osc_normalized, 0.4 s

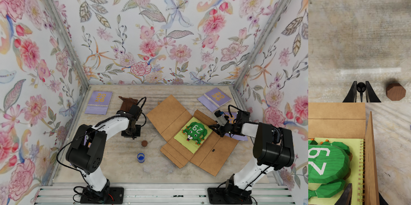R 371 -293 50, 53 61 -59, 74 -67 -2, 26. L 307 182 42, 20 -2 -98, -4 -100 1, 13. Camera -136 65 878, 64 -1 -77, 0 -100 1

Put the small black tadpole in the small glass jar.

[0.000, 0.000, 0.000, 0.000, 0.000, 0.000, 0.44, -0.255, -0.088, 0.118, 0.013, 0.021, -0.333, 0.85]
